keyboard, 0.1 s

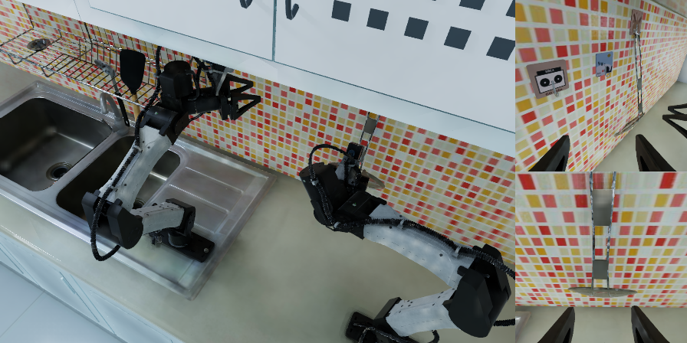R 229 701 637, 45 22 86, 88 0 -47, 51. L -13 574 780, 96 1 28, 28 -2 -96, 61. Camera 994, 0 74 67, 100 0 0

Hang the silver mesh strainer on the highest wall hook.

-
